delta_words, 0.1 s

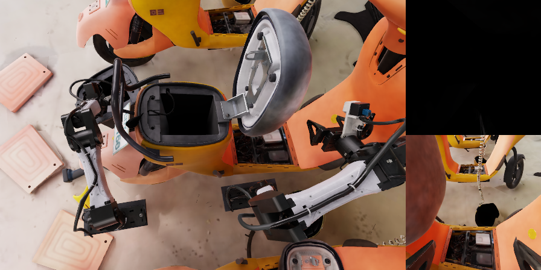R 408 584 205, -13 55 83, 99 3 14, 92. L -411 1126 461, 0 91 41, 57 34 -75, 12. Camera 1321, 8 96 26, 100 -8 0

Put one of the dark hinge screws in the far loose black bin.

R right 0 L left 5 down 1 away 3 tipaway 1 tipleft 1 close 7
